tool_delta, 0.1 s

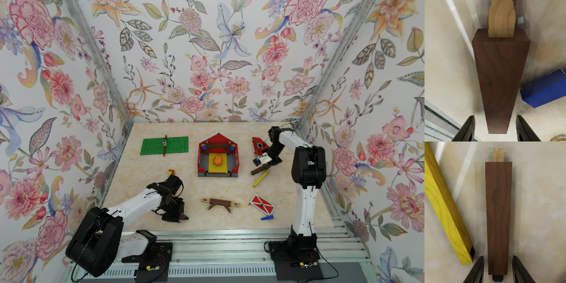R 309 848 546, -16 98 -9, -45 1 89, 28. L -142 854 270, 27 96 -7, 21 1 98, 40. Camera 872, 1 76 65, 100 -1 0

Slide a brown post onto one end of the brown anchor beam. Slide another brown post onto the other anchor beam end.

R499500508499499500499 L499502503499500500501
